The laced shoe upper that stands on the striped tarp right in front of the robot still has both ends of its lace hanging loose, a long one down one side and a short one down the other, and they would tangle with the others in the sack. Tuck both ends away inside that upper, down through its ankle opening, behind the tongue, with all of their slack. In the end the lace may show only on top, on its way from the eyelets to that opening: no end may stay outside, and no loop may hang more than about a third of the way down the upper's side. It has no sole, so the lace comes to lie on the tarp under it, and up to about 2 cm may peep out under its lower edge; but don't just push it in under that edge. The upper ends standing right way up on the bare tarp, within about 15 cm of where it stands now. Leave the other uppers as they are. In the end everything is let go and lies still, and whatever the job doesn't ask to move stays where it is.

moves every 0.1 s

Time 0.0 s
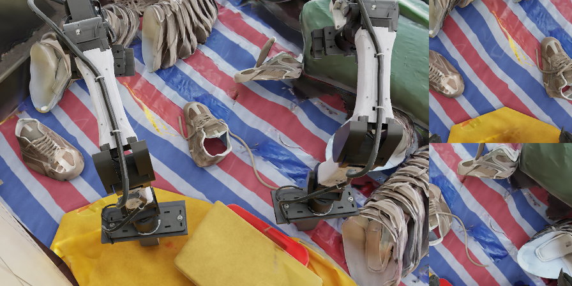C559 R574697435491588547599504512092 L437697419493587548599502510092

L511510501500509501500
L522521501500517502500
L540536501500532503491
L554542501502543503491
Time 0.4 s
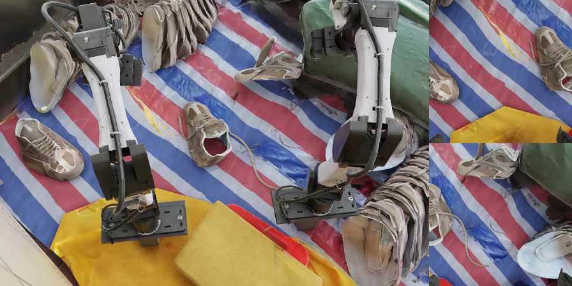C559 R574697435491588547599504512092 L443707420501588547600503492085

L561547501502550504490
L563549501502553504494
L563550500502554504491
L563550499502554504493
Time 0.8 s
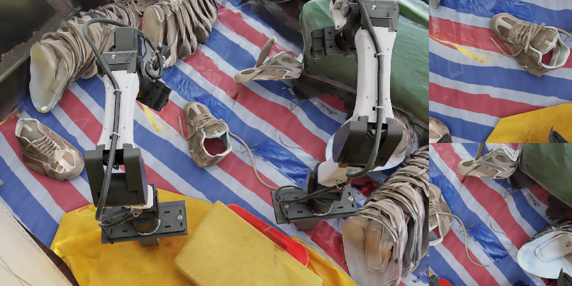C559 R574697435491588547599504512092 L463725421521589541582507444073

L563550498502554503491
L563552499501555503494
L562555498500555503491
L562554497501555503494
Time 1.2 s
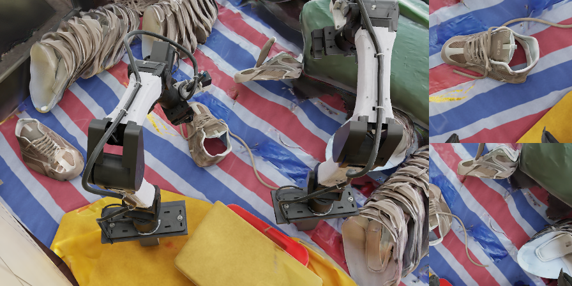C559 R574697435491588547599504512092 L483743423535590524540509409062

L562554496501554503491
L561553495501554502494
L560553495501554502491
L561550499502555501494
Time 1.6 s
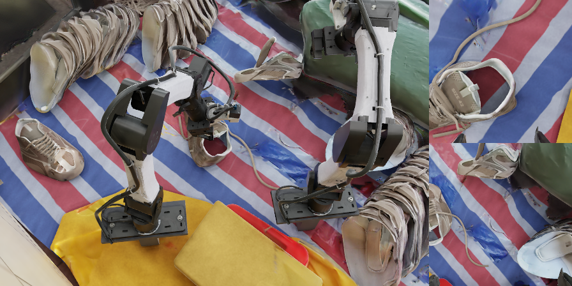C559 R574697435491588547599504512092 L502765421536593498486503401050

L564545506504555499491
L565543509505555497494
L565544508504555496491
L564546507503555497494
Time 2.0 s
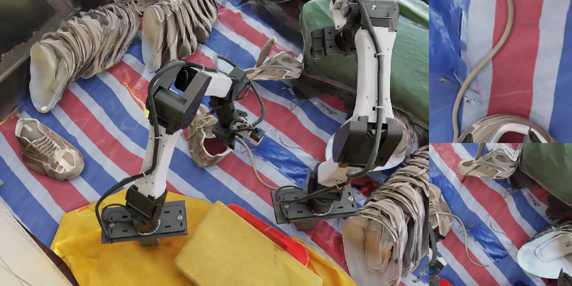C559 R574697435491588547599504512092 L522783422527594478437501423039

L555539506503548496494
L546532505503541496500
L528515505503527496500
L517504506504516495500
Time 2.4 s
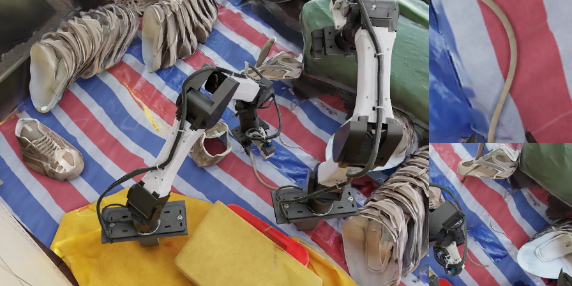C559 R574697435491588547599504512092 L534794422518593469413501450035

L509498505503508496500
L508498505502505497500
L508498505502504497500
L508498504502503498500
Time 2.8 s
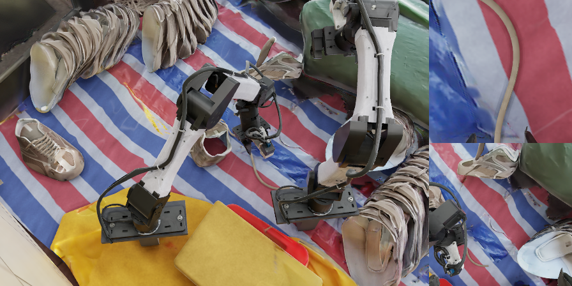C559 R574697435491588547599504512092 L535793423519594470411503454035

L506499501501503499500
L504501500
L502501499
hold
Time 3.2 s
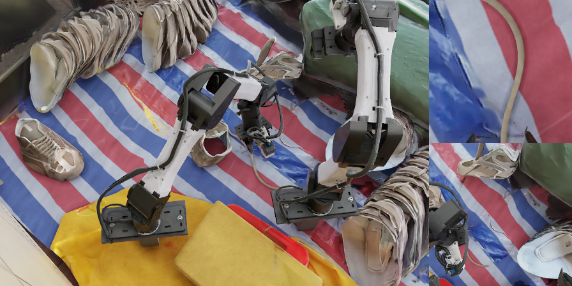C559 R574697435491588547599504512092 L536793423519594470410505456035

hold
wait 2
L501508500
L501517500
L499528497
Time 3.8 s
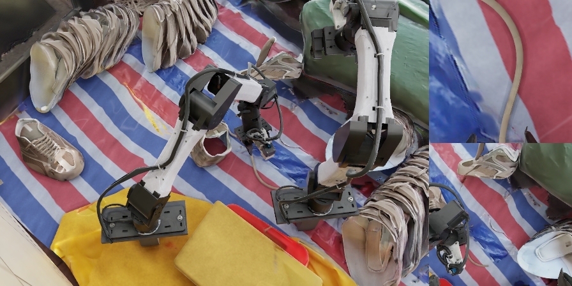C559 R574697435491588547599504512092 L536796423519594470410504457035

L498534495499499501500
L493532490496499503500
L488529485494499505500
L488523486494499504500
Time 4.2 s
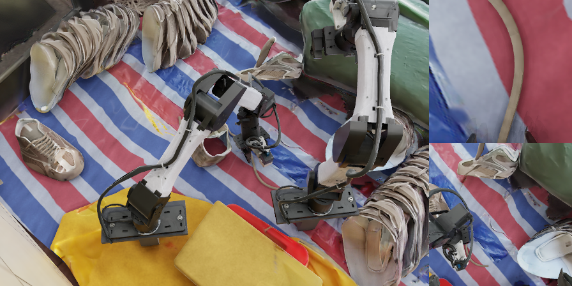C559 R574697435491588547599504512092 L535806421516593467410500457035

L490518488495499503500
L493512491497499502500
L494508493498499501500
L494508493498499501500
L494508493498499502500
L494508493498499502500
L494508493498499501500
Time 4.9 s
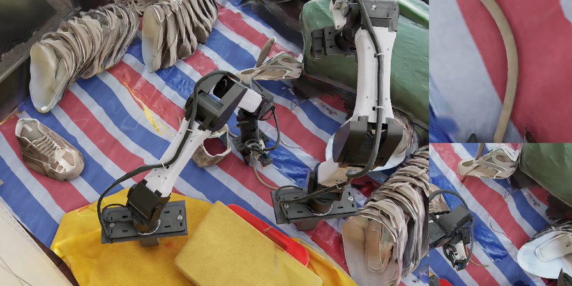C559 R574697435491588547599504512092 L534808420515593466410499457035

L494508493498499501500
L493508493497499502500
L492508493498499503500
L492508493498499503500
L492508493498499503500
L492508493498499503500
L492508493498499503500
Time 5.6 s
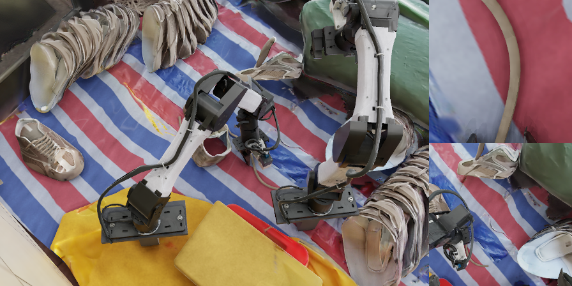C559 R574697435491588547599504512092 L535808420516593466410500457034

L492508493498499503465
L492508493498499503465
L490508492497499504489
L489508492498499504500
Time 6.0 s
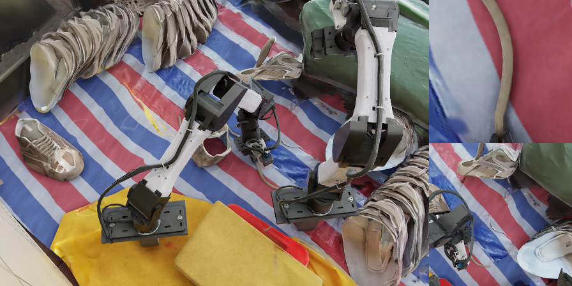C559 R574697435491588547599504512092 L536808420519592466410503456003

L489508493498499505500
L488508492498499505500
L493498497500499503498
L496489502502499501498
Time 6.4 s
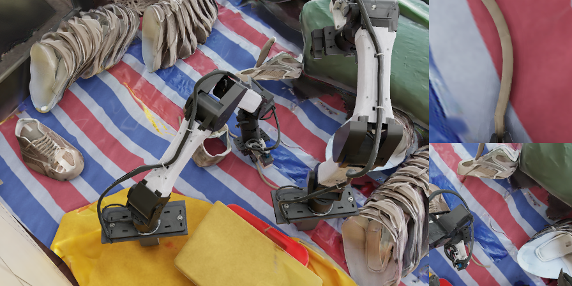C559 R574697435491588547599504512092 L536807420519592466410502456003

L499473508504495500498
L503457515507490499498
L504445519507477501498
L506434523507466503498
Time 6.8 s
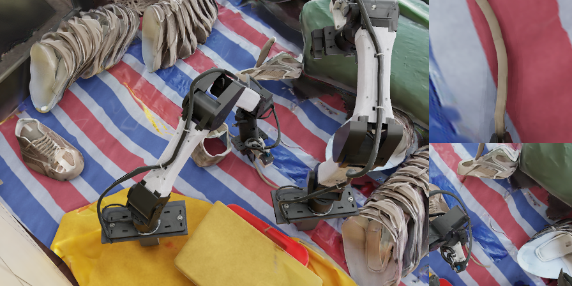C559 R574697435491588547599504512092 L534802420518594470416499446003

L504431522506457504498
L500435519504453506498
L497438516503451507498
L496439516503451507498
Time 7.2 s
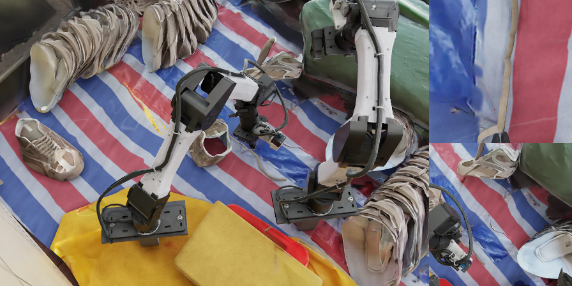C559 R574697435491588547599504512092 L532787424519596480446493416000

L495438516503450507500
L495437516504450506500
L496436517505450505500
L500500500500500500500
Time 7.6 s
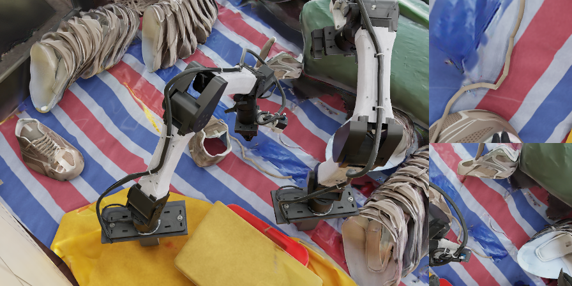C559 R574697435491588547599504512092 L527777424513598485487487402000

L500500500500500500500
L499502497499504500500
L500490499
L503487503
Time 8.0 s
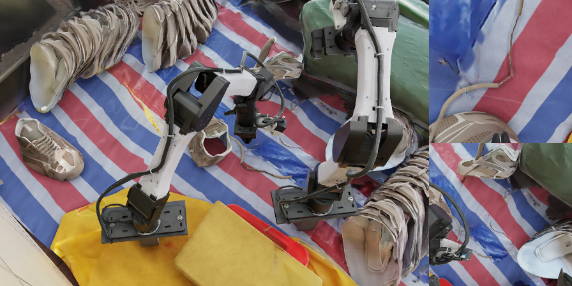C559 R574697435491588547599504512092 L527781423511598483485485402000

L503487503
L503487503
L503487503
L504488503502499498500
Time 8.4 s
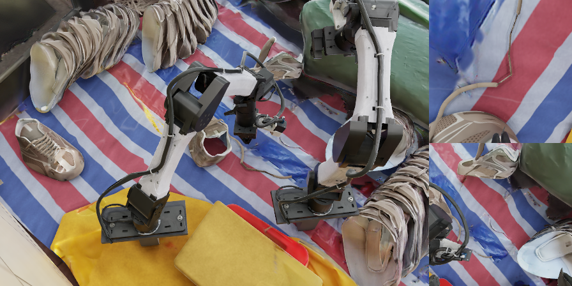C559 R574697435491588547599504512092 L526781422511598483486484402000

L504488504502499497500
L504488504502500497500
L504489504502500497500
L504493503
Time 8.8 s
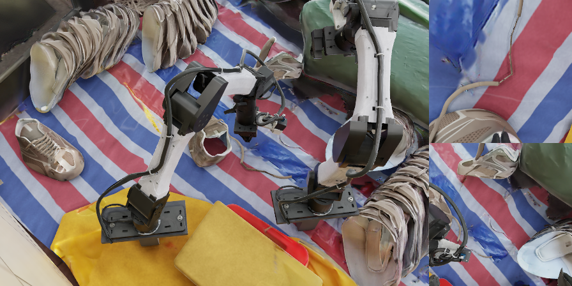C559 R574697435491588547599504512092 L527778423512598484486486402000

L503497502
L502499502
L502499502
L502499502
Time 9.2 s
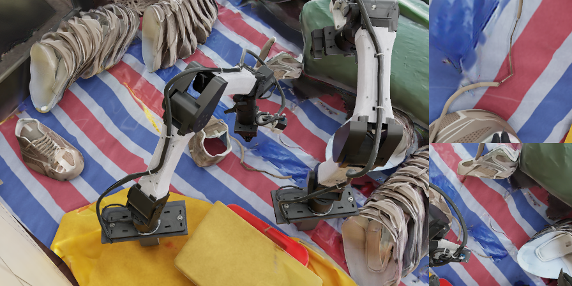C559 R574697435491588547599504512092 L527778423513598484486486402000

L501499502
L502504502503508499514
L503510502504516499507
L504519500507529498508
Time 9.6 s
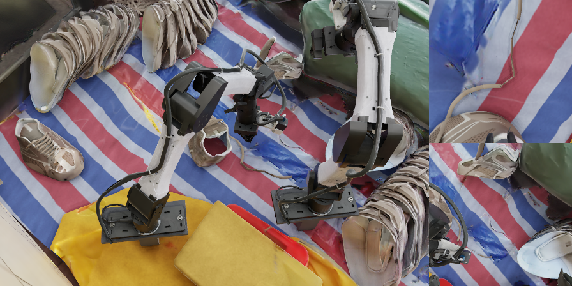C559 R574697435491588547599504512092 L528778424514598486478489403008

L503529497509540498500
L499538492510547501511
L493546487509550504508
L490549486508548505510
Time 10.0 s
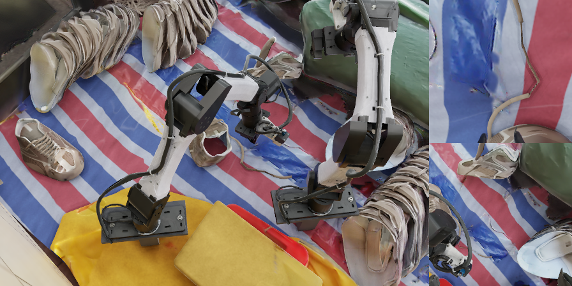C559 R574697435491588547599504512092 L534783426518598495440507420020

L487552483506547506507
L480554479500534509500
L476555475494521512500
L476550475492511512500
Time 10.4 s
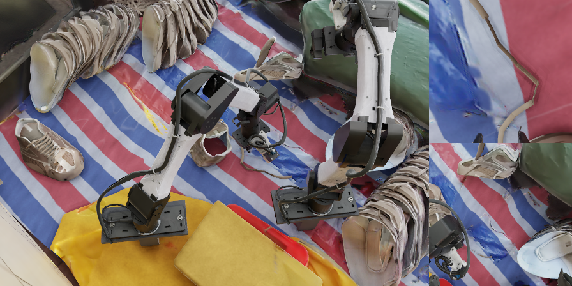C559 R574697435491588547599504512092 L532794423513599492419506442025

L477544477492506511500
L480537479493504510500
L480534480494504509500
L483528483495503508500
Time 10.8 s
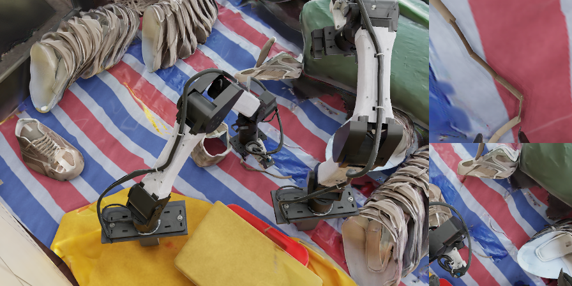C559 R574697435491588547599504512092 L530800420509599488417500444025

L485523485496503507500
L486521486497502507500
L486520486497502507500
L486520486497502506500
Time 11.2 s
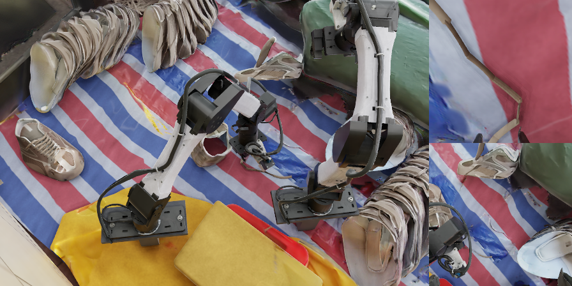C559 R574697435491588547599504512092 L530801420508599487417500444025

L486520486496502506500
L487517488497502505500
L492510493498502504500
L497504497
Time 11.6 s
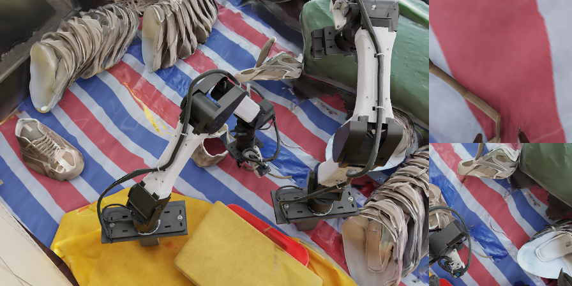C559 R574697435491588547599504512092 L526805416503599484416494446025

hold
hold
hold
L502497502502500502500
L503495504504500503500
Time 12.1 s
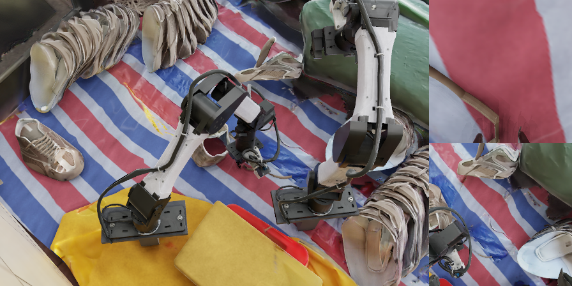C559 R574697435491588547599504512092 L526806416501599485415493447025

L507491507508500506500
L509487510511499509500
L510488513512499508500
L509491514512498507500
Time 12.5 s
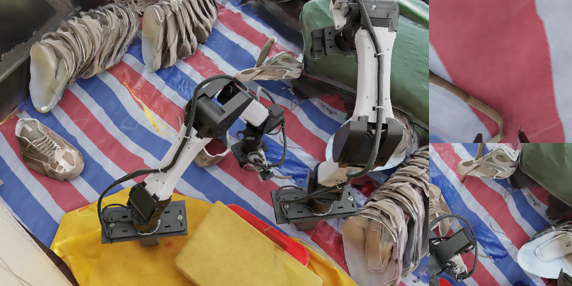C559 R574697435491588547599504512092 L528804416492599493414490450025

L502497510508497507500
L499502507505497506500
L498505505504497505500
L498505503503497505500
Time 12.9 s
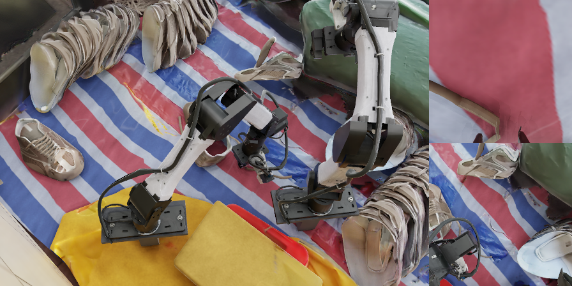C559 R574697435491588547599504512092 L526806416485599497415485449025

L501501504503497503500
L504499506503497501500
L506496507503497499500
L506496507502498499500
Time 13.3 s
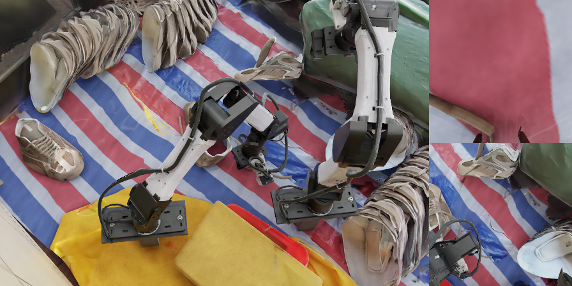C559 R574697435491588547599504512092 L526807416482598497416483448025

L506496506502498499500
L506496506502498499500
L504497505
L502498503
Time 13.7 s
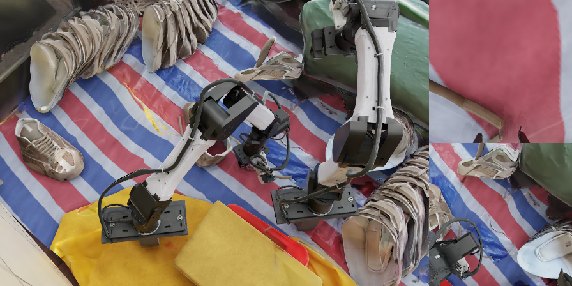C559 R574697435491588547599504512092 L527806417483599498416485447025

hold
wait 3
L498503499
L497506497499500501500
L496506497
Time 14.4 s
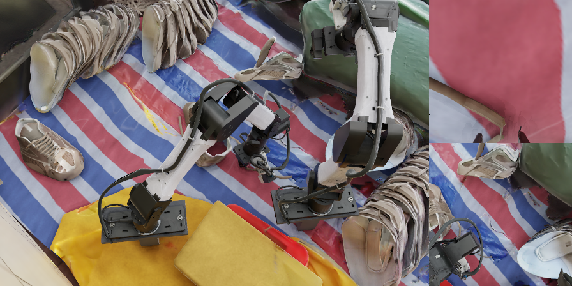C559 R574697435491588547599504512092 L527806417483599498417484447025

L497505497
L498502499
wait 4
L498501499
L498501499
L498501499
L498501499
L498501499
L498501498
L498501498
L498501498
L497502498
L497503498
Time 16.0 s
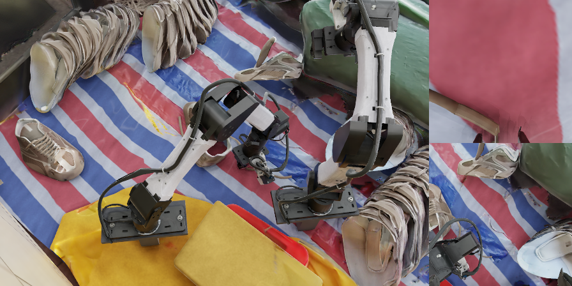C559 R574697435491588547599504512092 L526807416482598497417483447025

L498502499499500501475
L500501500499500500475
L501501501500500500492
L502500502
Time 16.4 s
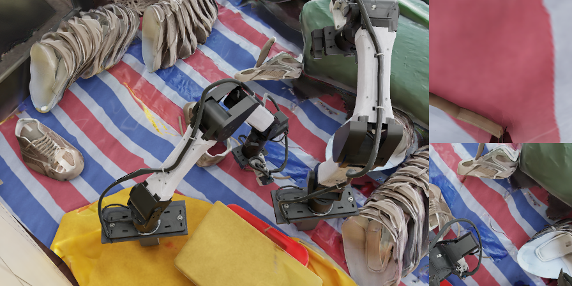C559 R574697435491588547599504512092 L525808416481598497417482447003

L502500502
L502500502
L502500502
L502500502
L502500502
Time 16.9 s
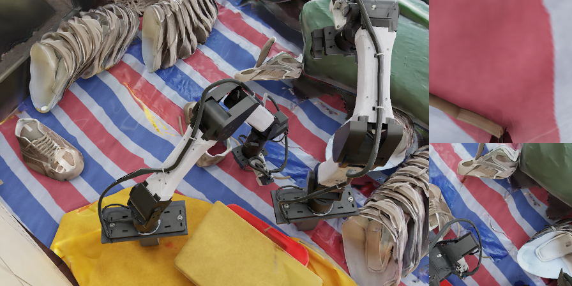C559 R574697435491588547599504512092 L525808416481598497417482447003

L502500502
L502499502
L502499502
L502499502
L502499502
L502499501
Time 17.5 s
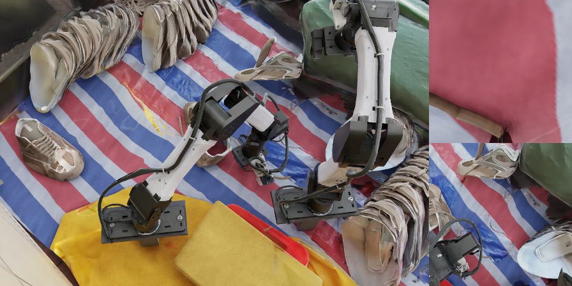C559 R574697435491588547599504512092 L526808416481598497417482447003

hold
hold
hold
hold
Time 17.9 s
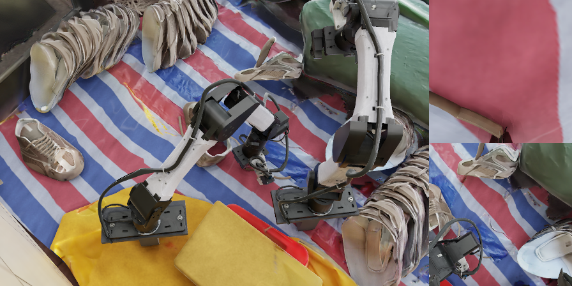C559 R574697435491588547599504512092 L526808416481598497417483447003

hold
L505490504502500497498
L510480509504500495498
L515462514507499491498
L522444520510497488498
L519436519510484488498
